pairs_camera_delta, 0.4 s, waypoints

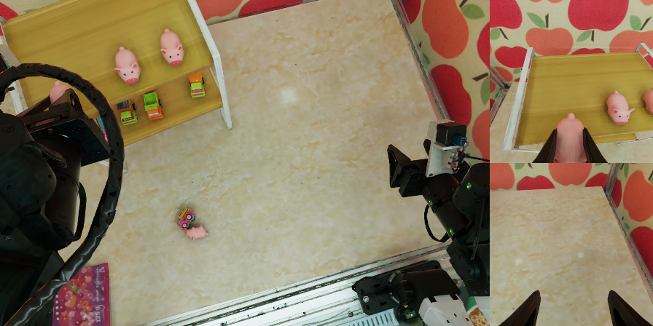R 318 -26 602, -10 -69 71, 99 -13 1, 70. L -227 -75 389, -25 -74 62, 96 -29 4, 24. Camera 769, 0 -19 -98

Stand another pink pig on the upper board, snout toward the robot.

R: position x=-1 y=+0 z=+0 rotation rx=+0.2 ry=+0.0 rz=-0.4 grip=-1 | L: position x=-36 y=-85 z=+39 rotation rx=-2.4 ry=-0.4 rz=+0.3 grip=-5
